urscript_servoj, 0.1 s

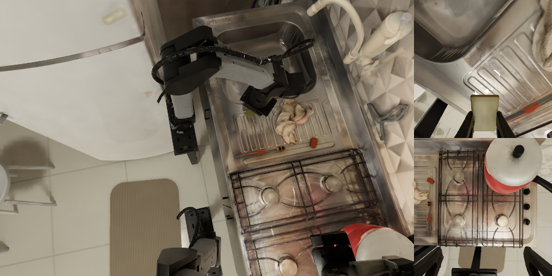R joints -13 78 98 -85 -7 -12, 275 -241 398, 45 2 -89, 2 -100 -1, 93. L joints -2 92 55 -55 -2 -47, 252 196 136, -4 3 -100, 70 -71 -5, 27. Camera 39 -69 940, 5 23 -97, 98 -19 0
servoj([-0.2279, 1.3594, 1.7179, -1.4798, -0.1182, -0.2152]) # right
rq_move(0) # right
servoj([-0.0356, 1.6086, 0.9610, -0.9629, -0.0322, -0.8196]) # left
rq_move(180) # left

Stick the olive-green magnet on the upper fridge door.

servoj([0.0252, 1.3550, 0.9180, -1.2149, -0.1544, -0.4858]) # left
rq_move(193) # left
